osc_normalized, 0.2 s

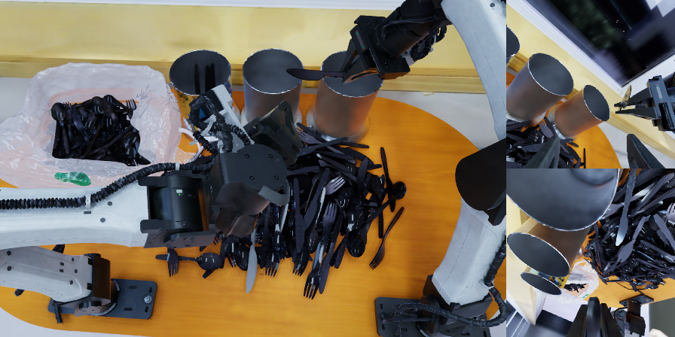R 360 -126 244, 9 46 -88, -88 -37 -28, 11. L 236 4 276, 97 -21 -15, -3 -69 73, 56. Camera -97 -1 711, 48 5 -87, 7 -100 -2

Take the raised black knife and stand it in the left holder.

[-0.003, 0.061, -0.039, 0.003, 0.010, -0.002, 1.00, 0.002, -0.014, 0.011, -0.027, -0.036, 0.024, -0.20]
